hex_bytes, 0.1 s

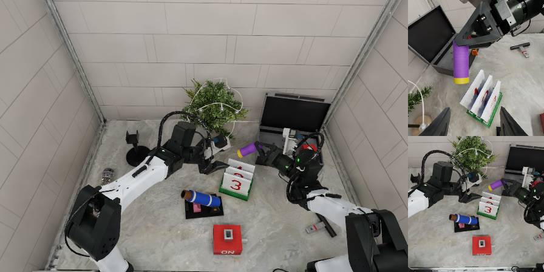R 207 676 530, -63 6 77, -55 -74 -39, 32. L 76 679 476, 87 43 24, 18 18 -97, 60. Camera 922, 1 76 65, 100 -1 0

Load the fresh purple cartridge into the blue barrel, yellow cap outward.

8178097F97FF80B809D598018088187F6806805603
